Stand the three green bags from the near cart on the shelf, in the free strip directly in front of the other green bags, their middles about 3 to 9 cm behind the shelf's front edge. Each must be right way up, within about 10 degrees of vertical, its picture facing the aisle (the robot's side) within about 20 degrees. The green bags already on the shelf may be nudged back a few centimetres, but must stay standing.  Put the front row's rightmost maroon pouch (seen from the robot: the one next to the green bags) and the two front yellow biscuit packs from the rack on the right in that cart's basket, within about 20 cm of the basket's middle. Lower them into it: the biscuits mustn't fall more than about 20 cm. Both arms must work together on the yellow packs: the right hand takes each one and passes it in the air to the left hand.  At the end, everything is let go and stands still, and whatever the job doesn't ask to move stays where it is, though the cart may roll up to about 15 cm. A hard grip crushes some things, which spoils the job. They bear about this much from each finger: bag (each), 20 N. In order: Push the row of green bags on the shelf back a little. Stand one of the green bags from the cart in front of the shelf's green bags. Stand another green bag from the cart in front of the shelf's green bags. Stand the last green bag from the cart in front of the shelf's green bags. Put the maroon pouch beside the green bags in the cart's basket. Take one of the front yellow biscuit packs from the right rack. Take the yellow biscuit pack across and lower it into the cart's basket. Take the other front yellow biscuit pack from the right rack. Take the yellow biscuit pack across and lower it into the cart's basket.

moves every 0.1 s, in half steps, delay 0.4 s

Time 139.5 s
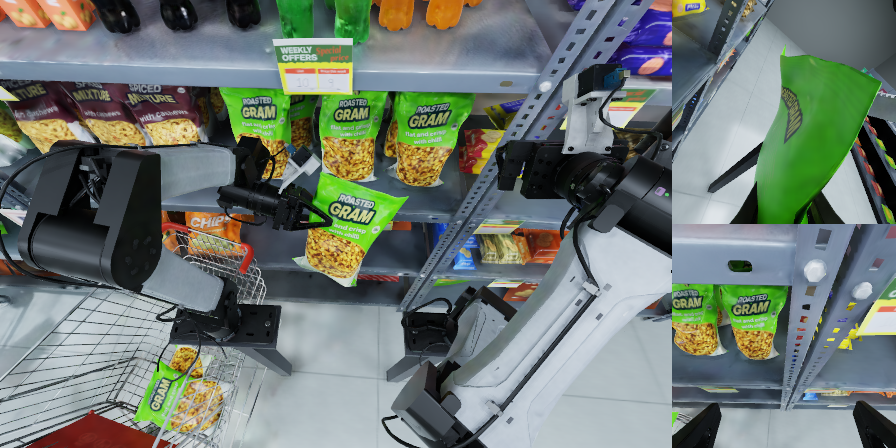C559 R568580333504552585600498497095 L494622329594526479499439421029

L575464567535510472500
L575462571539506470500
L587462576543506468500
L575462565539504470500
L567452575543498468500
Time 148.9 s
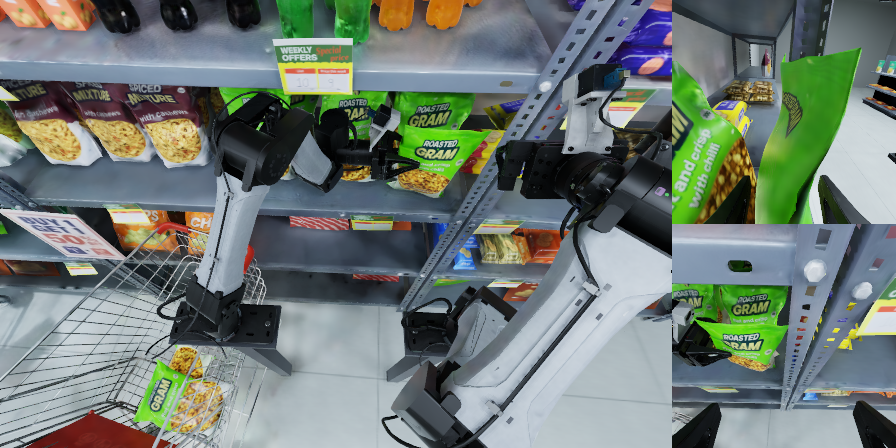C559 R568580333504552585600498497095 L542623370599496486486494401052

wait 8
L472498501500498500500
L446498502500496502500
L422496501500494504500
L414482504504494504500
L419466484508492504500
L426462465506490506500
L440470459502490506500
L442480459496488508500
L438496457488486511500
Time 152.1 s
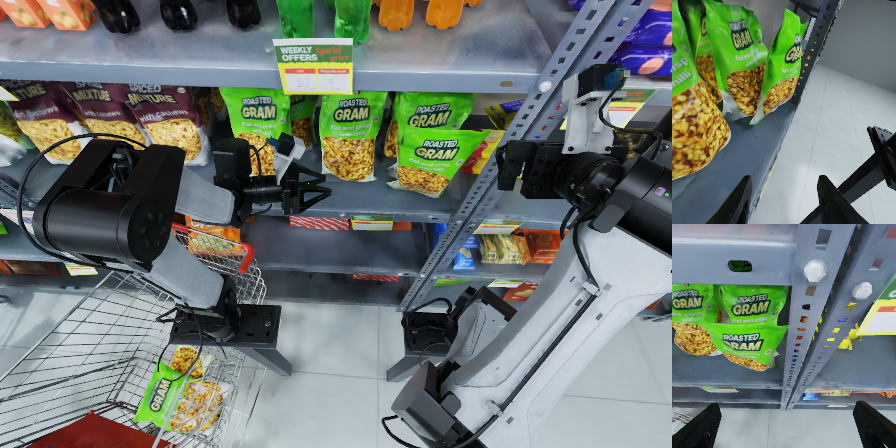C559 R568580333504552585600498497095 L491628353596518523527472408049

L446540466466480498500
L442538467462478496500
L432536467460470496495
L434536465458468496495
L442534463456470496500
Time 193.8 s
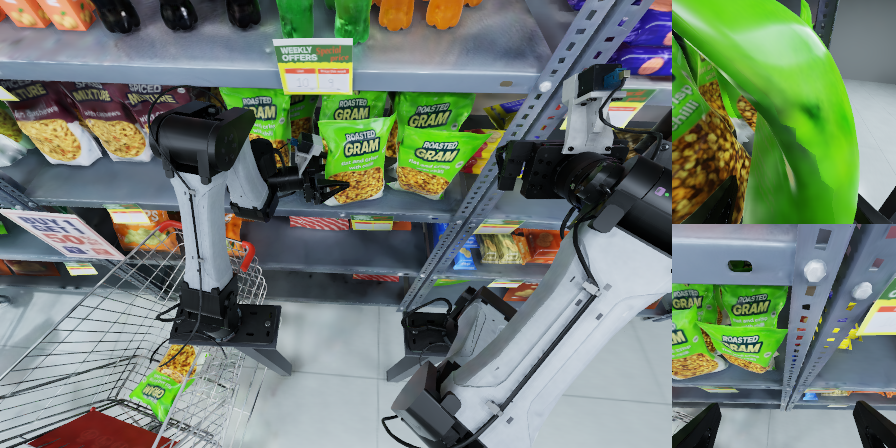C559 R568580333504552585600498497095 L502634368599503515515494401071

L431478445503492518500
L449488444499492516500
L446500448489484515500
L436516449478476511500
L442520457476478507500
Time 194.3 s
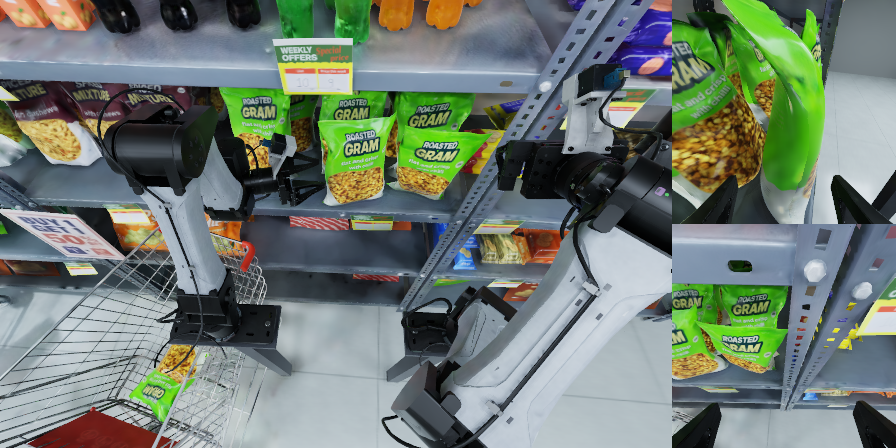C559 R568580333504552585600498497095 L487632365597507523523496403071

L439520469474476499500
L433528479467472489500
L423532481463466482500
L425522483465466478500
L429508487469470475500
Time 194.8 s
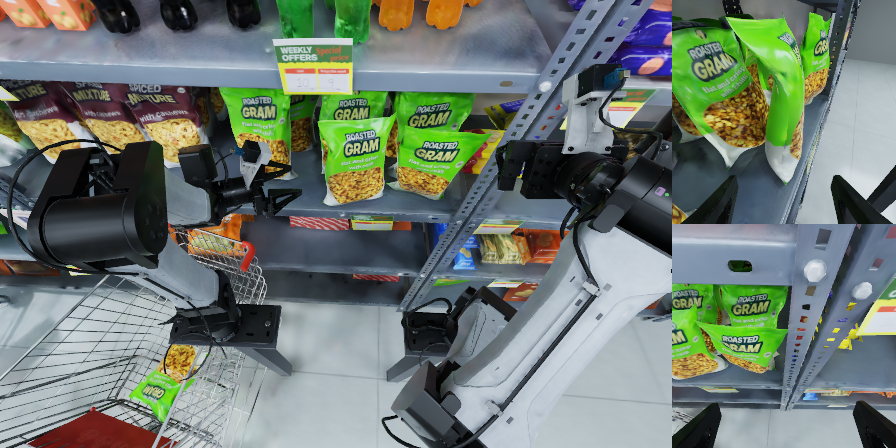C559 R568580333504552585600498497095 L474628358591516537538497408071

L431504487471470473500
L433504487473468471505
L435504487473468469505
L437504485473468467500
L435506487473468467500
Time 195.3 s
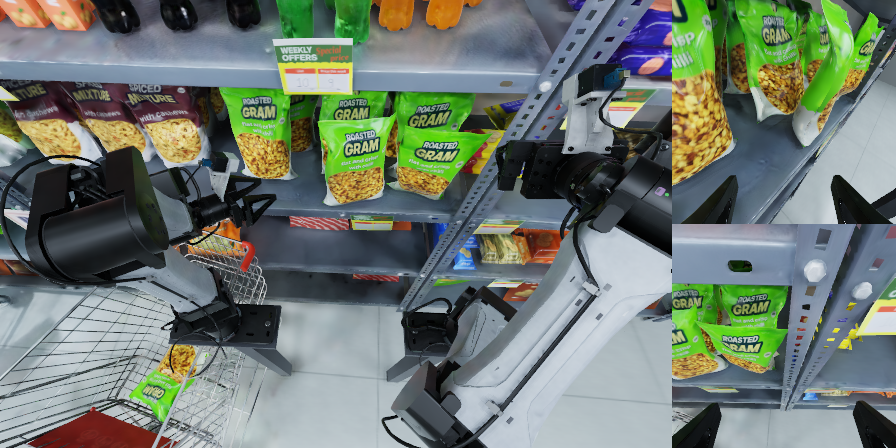C559 R568580333504552585600498497095 L457635357579519558561476424071

L437508487473468467500
L437512487473468467500
L433514489475466467500
L429516489475464467500
L427520487475462469500
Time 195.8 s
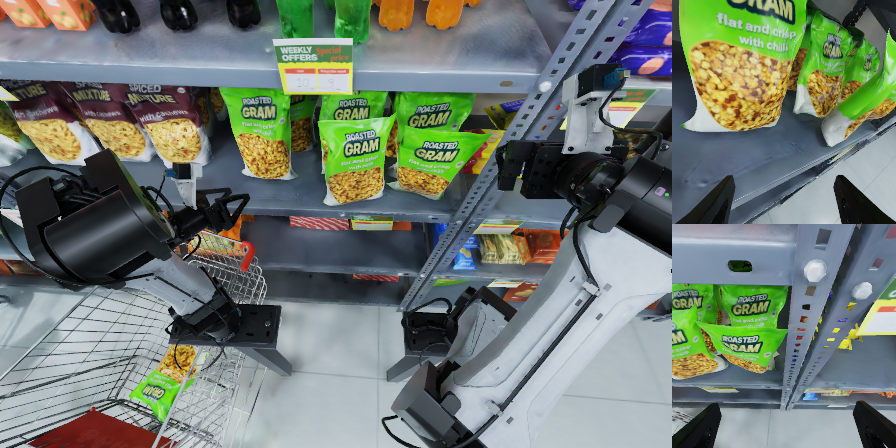C559 R568580333504552585600497497095 L441637356563520575574456449075

L425524487475462469500
L427530483473462471505
L427534481473462471505
L431538475473462471500
L433542473473462469500
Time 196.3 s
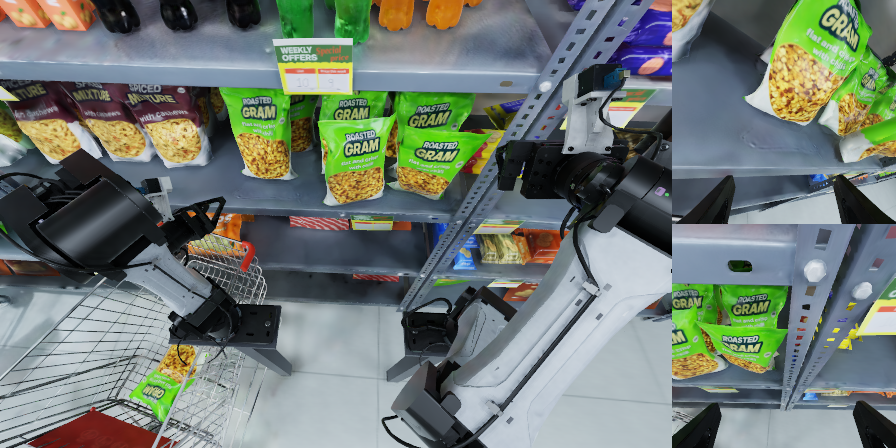C559 R568580333504552585600497497095 L427641353546524586574437478075

L437546469473462469500
L436550465473462471500
L438554461473460471500
L442556459473460471500
L446558454475460471505
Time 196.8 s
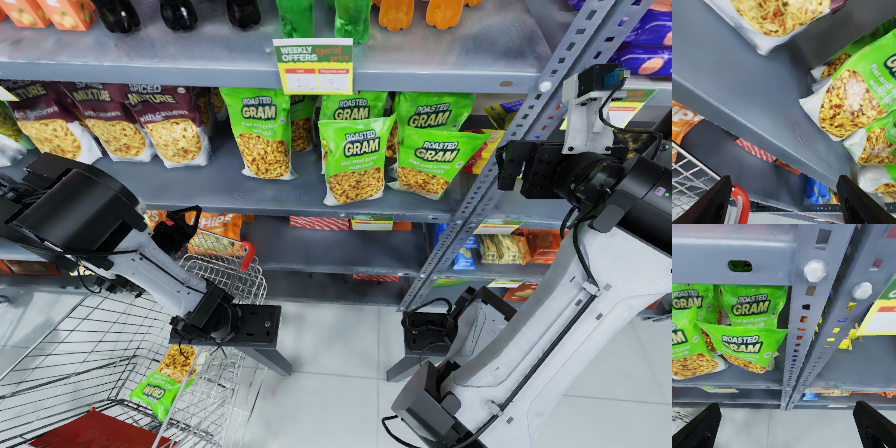C559 R568580333504552585600497497095 L412649348527533590564424509080

L444560452475462473505
L457540468483472483500
L460542466483474485500
L462546460481470483500
L468540465485474483500
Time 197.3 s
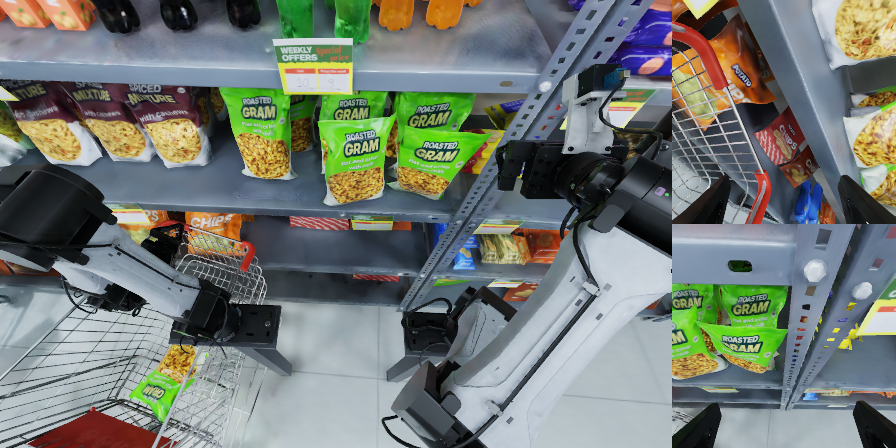C559 R568580333504552585600497497095 L402660339510546588544418538083

L466544459483472483500
L464548456481470483500
L470542461485474485500
L472546455483472483500
L472550451481470483500
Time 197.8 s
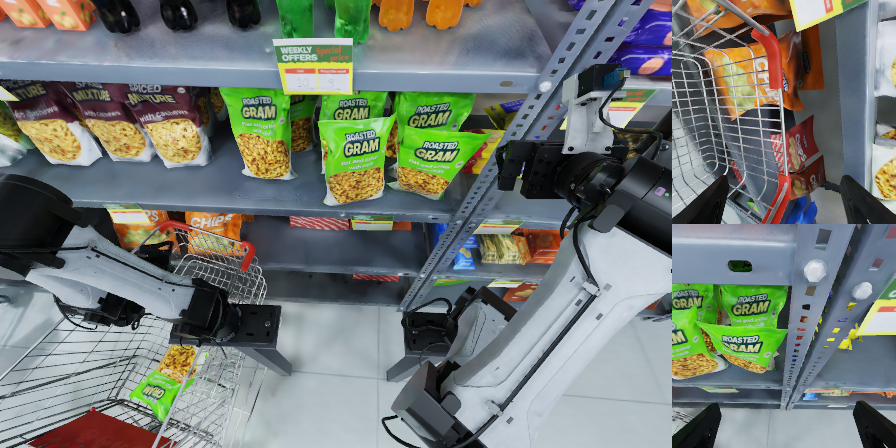C559 R568580333504552585600497497095 L395669332500557582526420555084

L474544457485472485500
L476548451483470485500
L476552445481468483500
L478544453485472485500
L480548449483470485505
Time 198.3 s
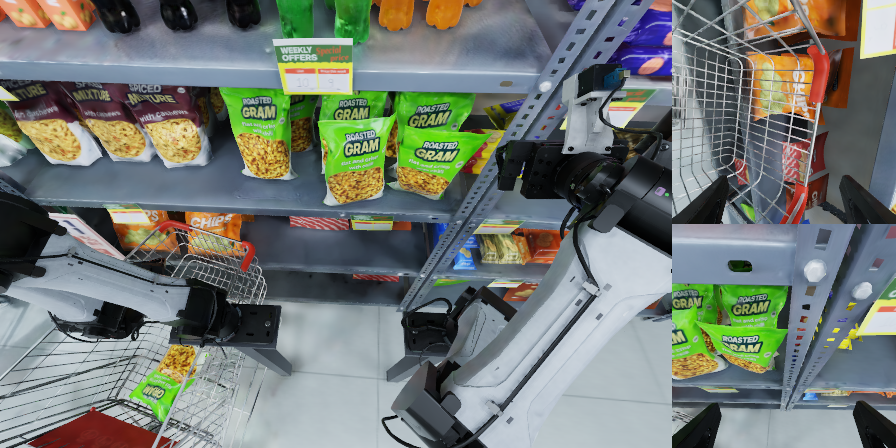C559 R568580333504552585600497497095 L390678323492566574507426567084

L481550443483466485505
L486544451485470485500
L486548445483468485500
L483550441483466485500
L488546448485470485500
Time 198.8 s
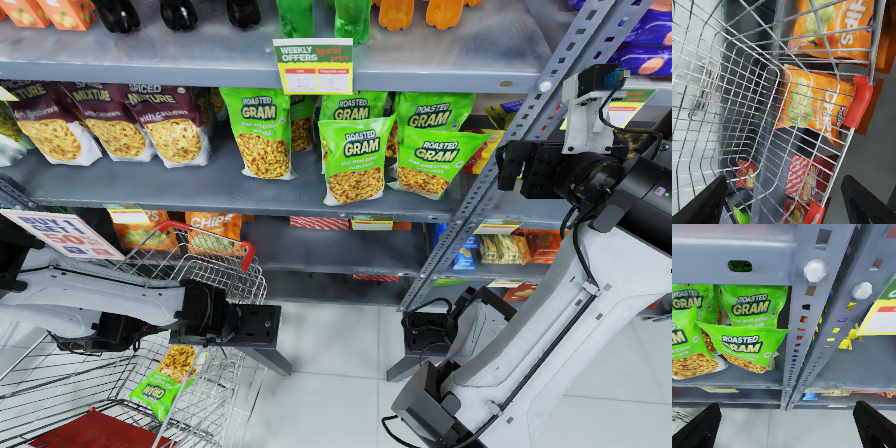C559 R568580333504552585600497497095 L386686314485575565488434574087

L491550440485466485500
L491552438483466483500
L494546446485470485500
L495548442483466485500
L497552438483464485500
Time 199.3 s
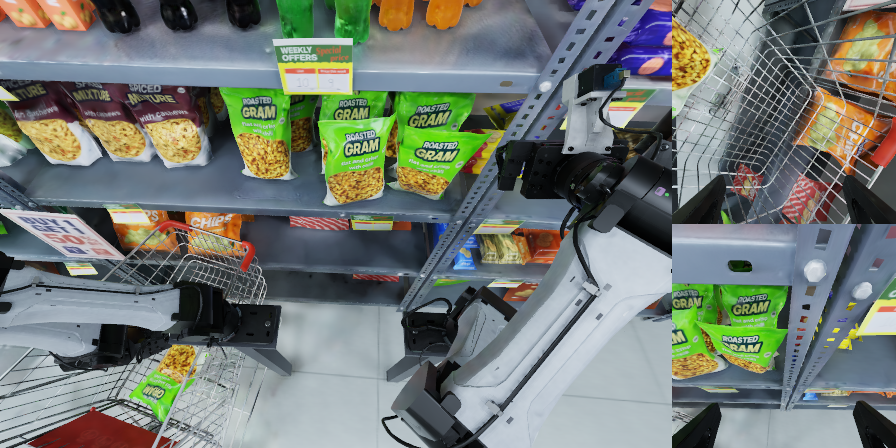C559 R568580333504552585600497497095 L383695303480583553468444576089

L500548446485468485500
L499552440483466485500
L499552438483464485500
L502548446485468485500
L505552442485464485505
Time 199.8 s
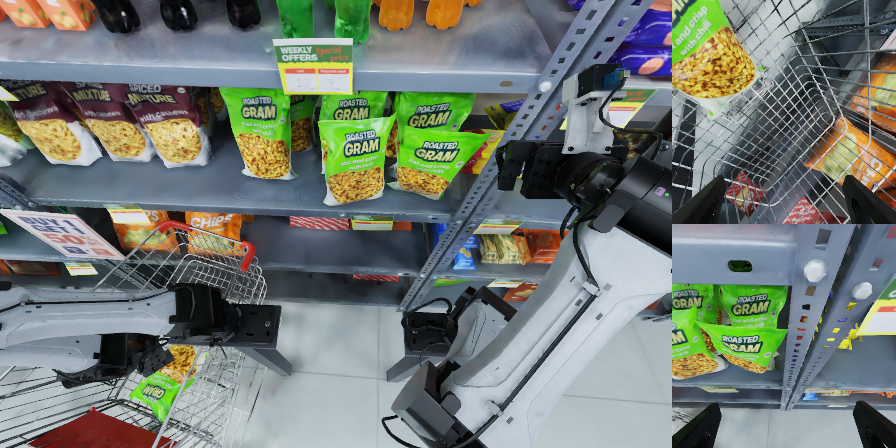C559 R568580333504552585600497497095 L381704292478589540449455573089

L505558442483464485505
L508556448485466485500
L510568458487472487500
L509574470490478490500
L509578478492482490500
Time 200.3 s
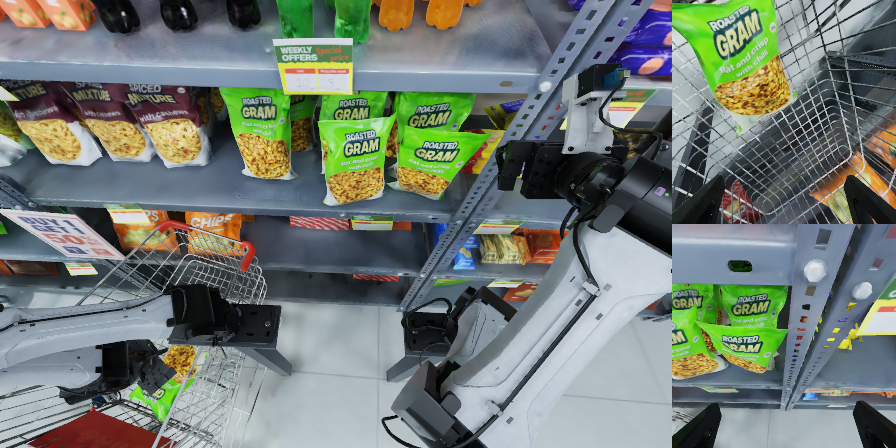C559 R568580333504552585600497497095 L379713281478594526433466566092

L511558485496484492500
L508546490498488496500
L504542494498492498500
L508544498500494496500
L514540501502494496500
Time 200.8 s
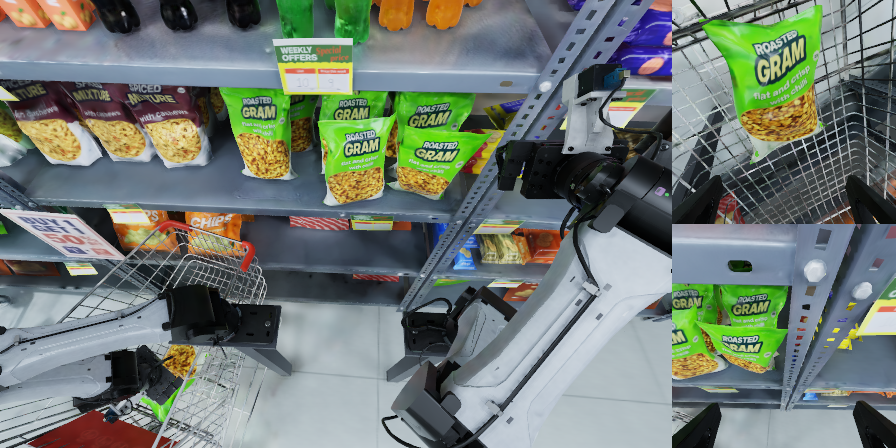C559 R568580333504552585600497497095 L379726274480597517424474559093

L514532503502496496500
L514528503502496496500
L514526503502496496500
L514526503502496496500
L514526505502496496500
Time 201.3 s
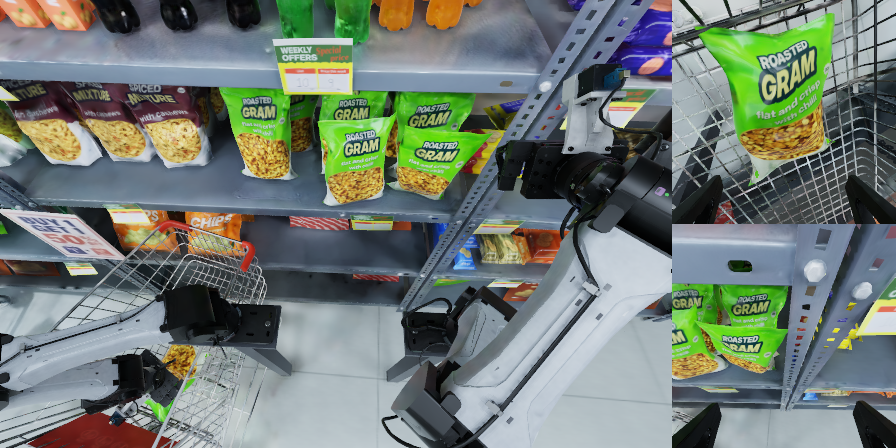C559 R568580333504552585600497497095 L377734273479597514422475557093

L516522505502496494500
L516516505502496494500
L514512505502496496500
L516512505502496494500
L518510505502496494500
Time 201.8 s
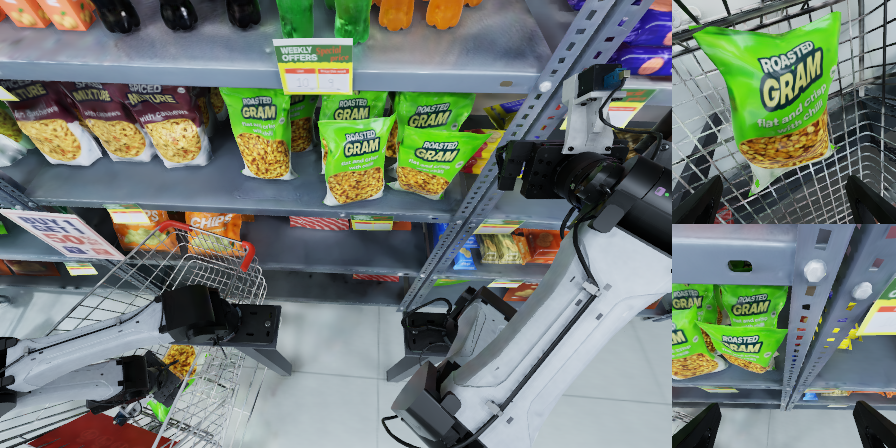C559 R568580333504552585600497497095 L377737273479597514422474557093

L516508505502498494500
L512504503
L508502504
L506502502
L504502502
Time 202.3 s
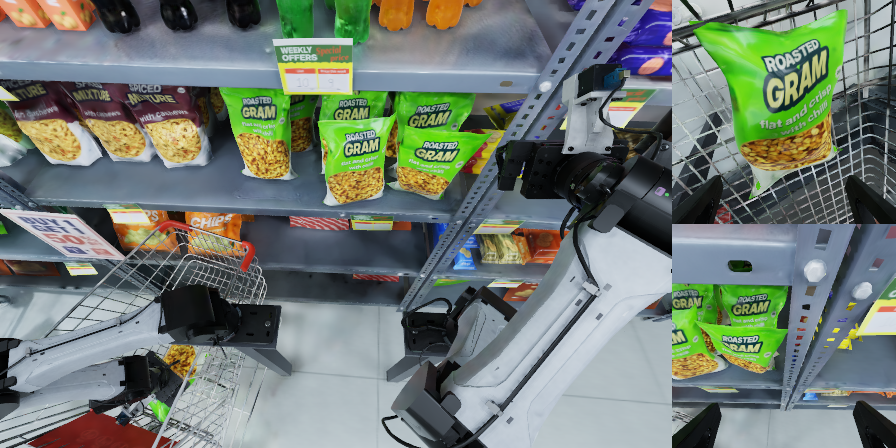C559 R568580333504552585600497497095 L378739273479597514421475556093

L504502502
hold
hold
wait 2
L504522504500498502500
L510546510502496504500
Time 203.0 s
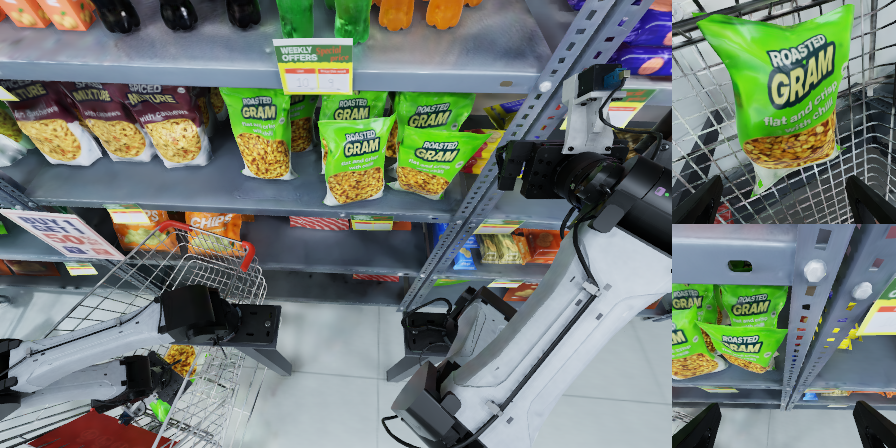C559 R568580333504552585600497497095 L378739273480597514421476556093

L517564513504494508500
L513566515504494510500
L490552510507494518500
L470540505509496526500
L462530510514498533500
L463528514518498537500
L463518516520500539500
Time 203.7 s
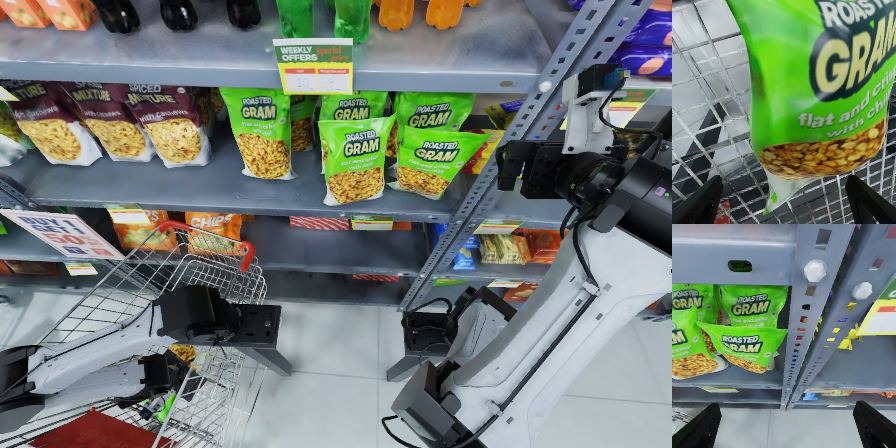C559 R568580333504552585600497497095 L384750276481597517419475553093

L463508522522502539500
L465500526522502537500
L459492528522502537500
L459488530520502533500
L457486530517502529500
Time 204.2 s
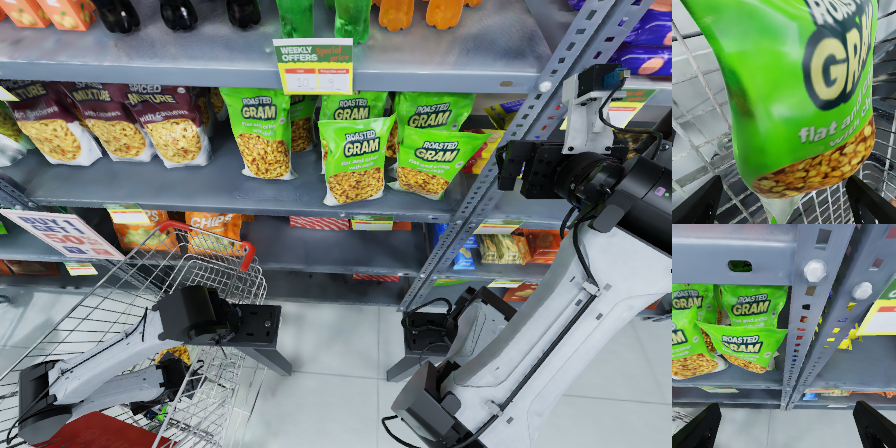C559 R568580333504552585600497497095 L378754278461588527425453546093

L453480528517502529500
L453480530517504527500
L457478532517504525500
L461478532517504523500
L469468527515504523500
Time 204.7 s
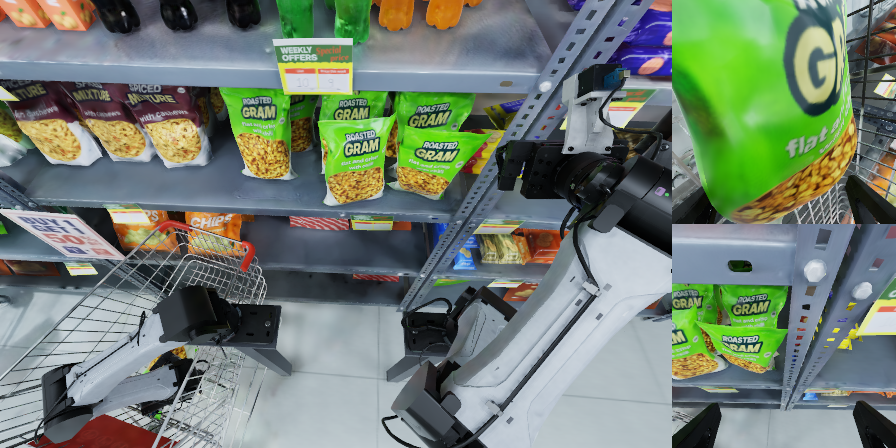C559 R568580333504552585600497497095 L371755282443574536437433539093

L475460521515504523500
L479446517513504523500
L475434513513506525500
L472422509509506526500
L462410504507506528500
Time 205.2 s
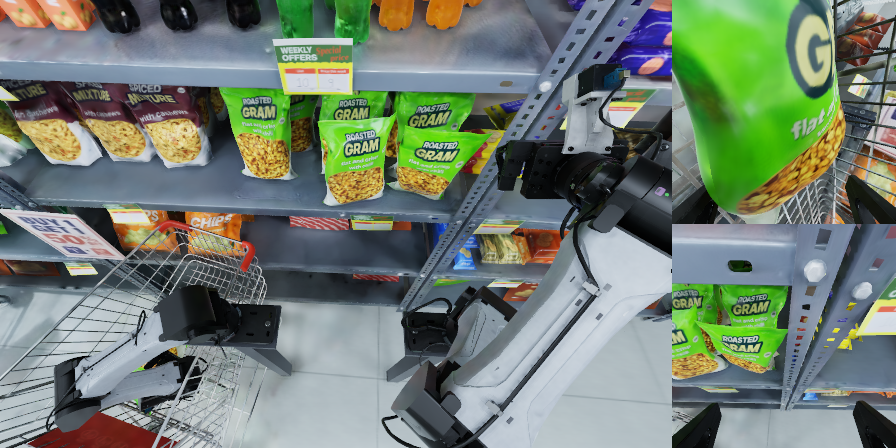C559 R568580333504552585600497497095 L365754286436565540444424533093

L444410499503506530500
L428412495502506534500
L418436494502506536500
L418452496502508536500
L418458500500510536500
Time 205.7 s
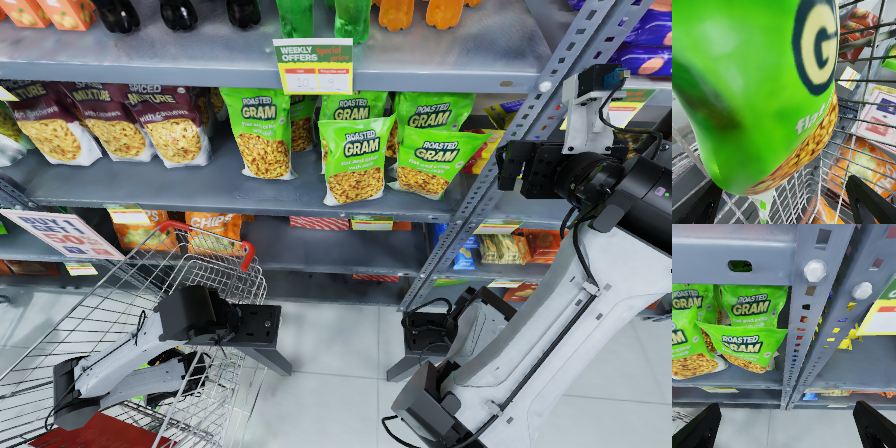C559 R568580333504552585600497497095 L369749289435562545444422526093

L432464499500512534495
L446464502499512532495
L452464500497512532493
L456464498497512532493
L460466496497512532493
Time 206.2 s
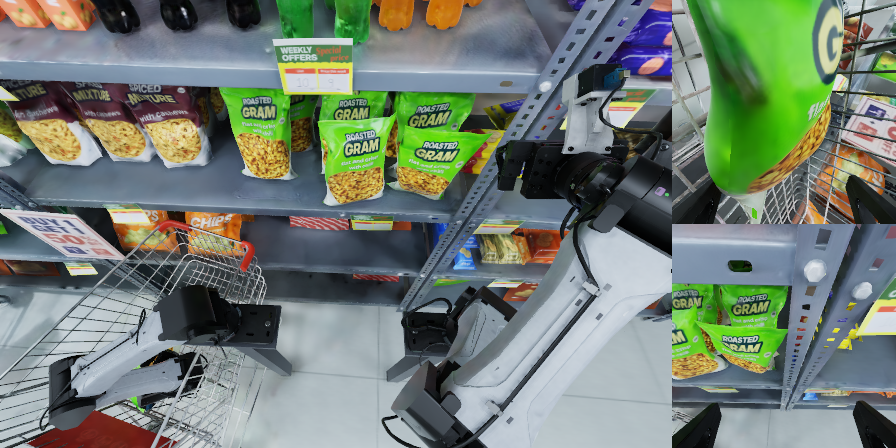C559 R568580333504552585600497497095 L365747288433559544444420522093

L460466494497512530493
L460462496497512530493
L458458498497514530493
L456456498495514530493
L456454500495514530493
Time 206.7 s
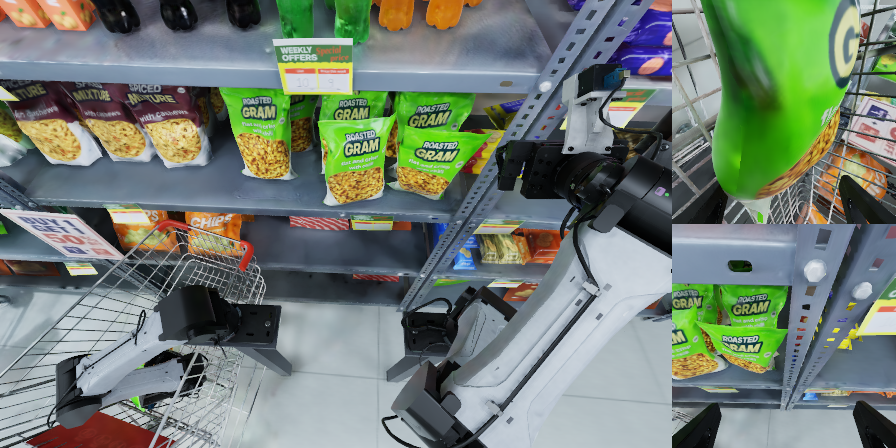C559 R568580333504552585600497497095 L365749289432558544445419522082

L454454500495514532493
L454452498495512532493
L454454498495512532493
L454454498495512532493
L454454498495512530493
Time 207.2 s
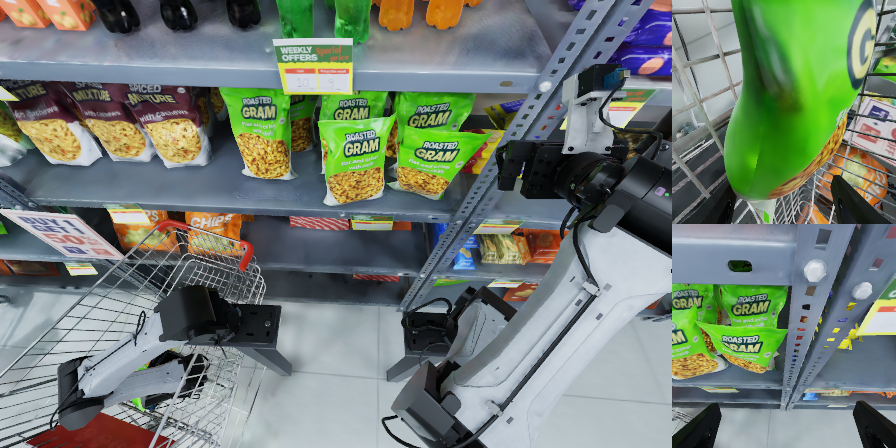C559 R568580333504552585600497497095 L366750288432559544444420521070

L456456496495510530493
L458458496495510528493
L460462494495508524493
L462464492495506524493
L460462492495506524493
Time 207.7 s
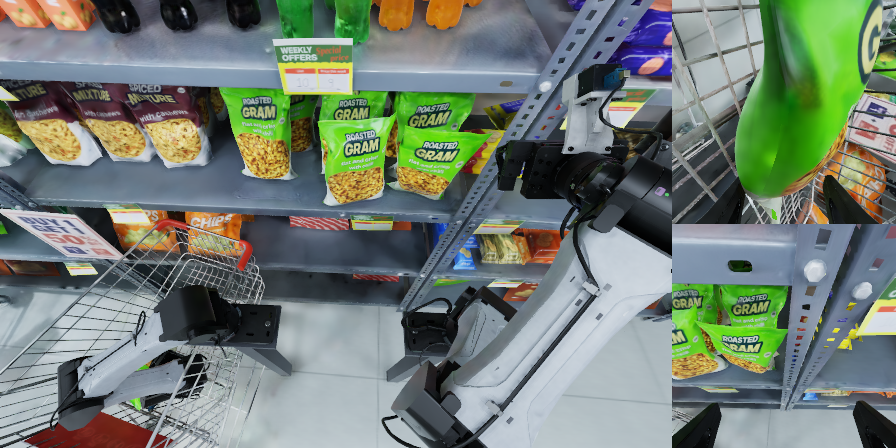C559 R568580333504552585600497497095 L365749289432557546447418522058

L460462492495506524493
L460462492495506524493
L460462492495506524493
L460462492495506524493
L460462492495506524493
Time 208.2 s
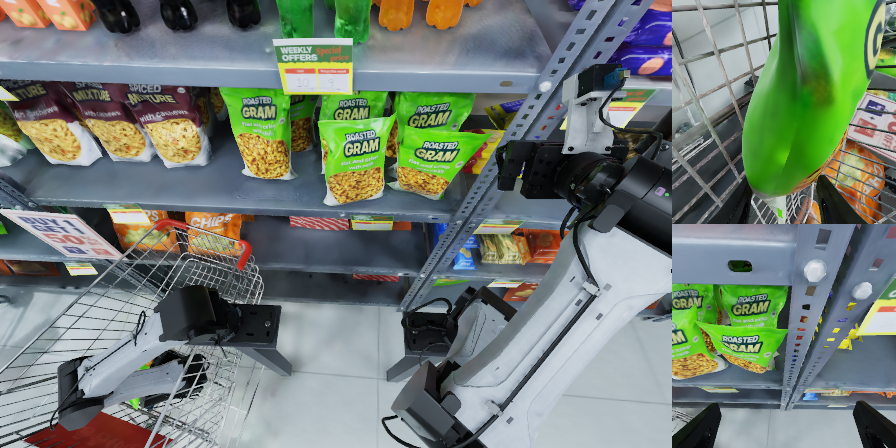C559 R568580333504552585600497497095 L365749289432556547447418522049

L460462492495506524493
L460462492495506524493
L460462492495506524507
L460462490495506524500
L460462490495506524500
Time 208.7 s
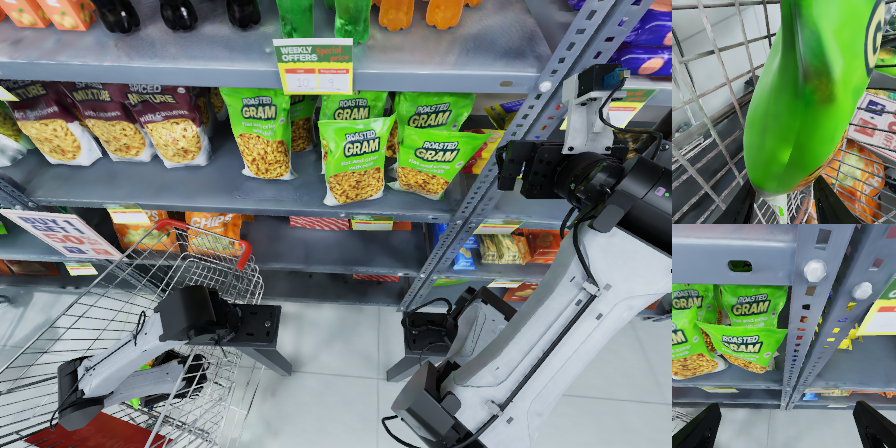C559 R568580333504552585600497497095 L365749289432556547447418522044

L460464490495506524500
L460464490495506524500
L460464490495506524500
L460464490493506524500
L460464490493506524500
L460464490493506524500
L460464490495506524500
L472472493491508520500
L482478497489512515500
L494486500484516511500
L502494502482518505500
L509498512482518499500
L515504521484518493500
